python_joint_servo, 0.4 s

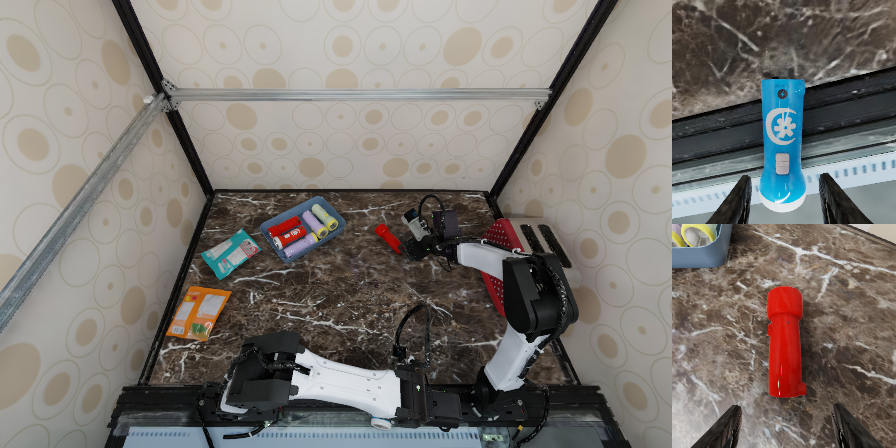R joints 10 105 62 -6 -17 -19, 447 -173 78, 56 40 -72, 58 -81 0, 64. L joints -95 111 84 -63 -10 -82, -4 -57 74, 17 -2 -98, -23 -97 -2, 45. Camera -124 68 879, 63 -1 -78, 0 -100 1
right.servo_j([0.171, 1.833, 1.082, -0.102, -0.291, -0.331])
right.gripper.move(0.064)
left.servo_j([-1.659, 1.939, 1.463, -1.094, -0.174, -1.433])
left.gripper.move(0.045)

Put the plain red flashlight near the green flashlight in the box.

right.servo_j([0.205, 1.948, 1.189, -0.088, -0.270, -0.305])
left.servo_j([-1.659, 1.939, 1.463, -1.095, -0.174, -1.434])
